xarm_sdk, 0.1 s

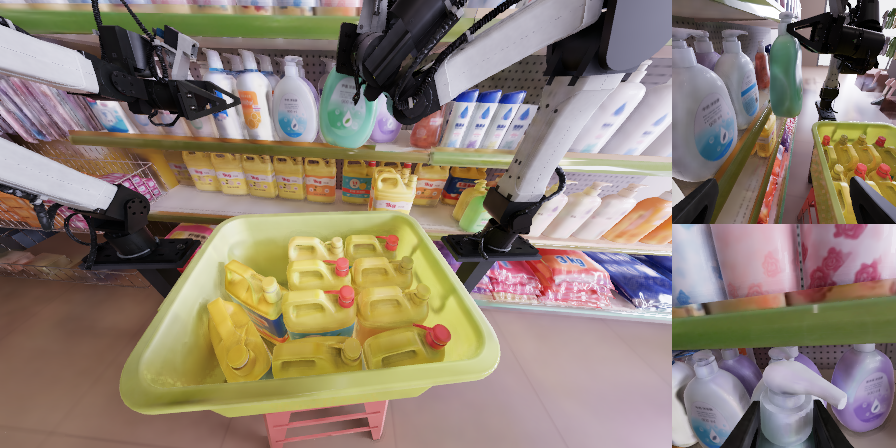R 205 -74 543, 99 6 15, 7 -99 -11, 36. L 203 219 447, 6 -100 -7, -100 -6 2, 94. Camera -326 -5 495, 79 -5 -61, -5 -100 2
right.set_servo_cartesian([204.5, -73.8, 542.9, -36.9, -79.1, -139.3])
right.set_gripper_position(321)
left.set_servo_cartesian([203.4, 218.9, 446.8, 161.5, -85.9, -68.2])
left.set_gripper_position(850)

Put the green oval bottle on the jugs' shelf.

right.set_servo_cartesian([198.4, -12.5, 529.3, 8.2, -79.6, -178.5])
right.set_gripper_position(0)
left.set_servo_cartesian([203.5, 219.0, 446.8, 161.5, -85.9, -68.2])
